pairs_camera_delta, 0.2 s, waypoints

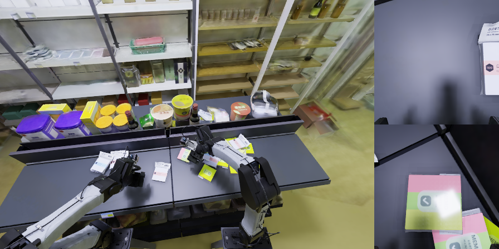R 28 159 865, -44 32 84, 38 -78 49, 92. L -267 262 781, 8 15 99, 99 13 -10, 87. Camera 854, -1 -65 -76

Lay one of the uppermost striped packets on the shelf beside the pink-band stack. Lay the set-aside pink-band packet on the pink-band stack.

R: position x=+0 y=+0 z=+0 rotation rx=+0.0 ry=-0.1 rz=+0.0 grip=+1 | L: position x=+34 y=-2 z=-15 rotation rx=+1.9 ry=-0.6 rz=-2.2 grip=+4
